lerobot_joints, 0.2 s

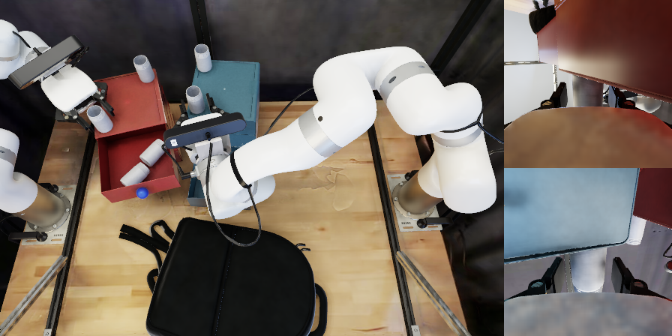R joints -6 32 18 77 -104 93 -227, 188 74 262, 97 26 4, -26 97 0, 57. L joints 4 -43 77 31 -30 81 122, 156 316 247, -69 -69 -20, 71 -71 0, 57. Camera -328 -54 946, 43 -1 -90, -4 -100 -1
{"right_j1.pos": -5.9, "right_j2.pos": 32.3, "right_j3.pos": 17.7, "right_j4.pos": 77.1, "right_j5.pos": -103.9, "right_j6.pos": 93.0, "right_j7.pos": -226.6, "right_grip.pos": 64, "left_j1.pos": 3.8, "left_j2.pos": -43.4, "left_j3.pos": 77.0, "left_j4.pos": 31.5, "left_j5.pos": -29.9, "left_j6.pos": 80.8, "left_j7.pos": 121.6, "left_grip.pos": 64}

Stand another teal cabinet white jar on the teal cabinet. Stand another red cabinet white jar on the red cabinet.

{"right_j1.pos": -5.9, "right_j2.pos": 32.3, "right_j3.pos": 17.7, "right_j4.pos": 77.1, "right_j5.pos": -103.9, "right_j6.pos": 93.0, "right_j7.pos": -226.6, "right_grip.pos": 65, "left_j1.pos": 3.8, "left_j2.pos": -43.4, "left_j3.pos": 77.0, "left_j4.pos": 31.5, "left_j5.pos": -29.9, "left_j6.pos": 80.8, "left_j7.pos": 121.6, "left_grip.pos": 65}
